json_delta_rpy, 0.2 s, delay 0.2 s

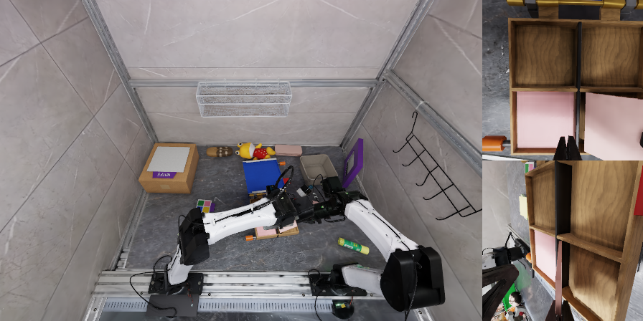R 207 -146 156, 3 79 -62, 9 -62 -78, 3. L 195 -63 172, 38 2 -92, 15 -99 4, 0. Camera -122 54 892, 65 1 -76, 1 -100 0

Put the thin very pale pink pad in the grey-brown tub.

{"right": {"position": {"x": 1.1, "y": -3.2, "z": 9.4}, "rotation": {"roll": -0.2, "pitch": -0.3, "yaw": 0.2}, "grip": 0.00}, "left": {"position": {"x": 0.0, "y": -0.2, "z": -0.4}, "rotation": {"roll": 0.0, "pitch": 0.2, "yaw": 0.0}}}
